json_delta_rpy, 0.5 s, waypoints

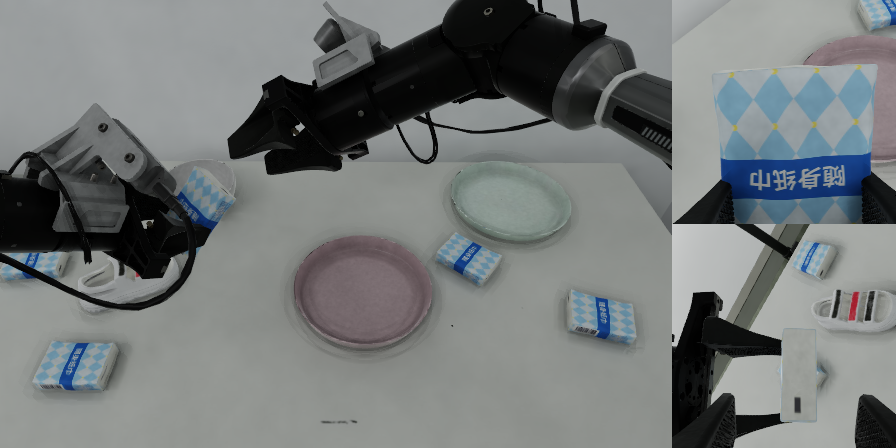R 386 95 255, 9 85 -52, 49 -49 -72, 52. L 363 179 187, 55 -58 -59, -76 -65 -6, 47. Camera 15 26 527, 71 0 -70, 0 -100 0

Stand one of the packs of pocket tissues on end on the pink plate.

{"right": {"position": {"x": 0.1, "y": 4.0, "z": -2.4}, "grip": 0.54}, "left": {"position": {"x": 1.9, "y": -0.8, "z": 4.5}, "rotation": {"roll": -0.8, "pitch": -0.3, "yaw": -0.1}, "grip": 0.30}}
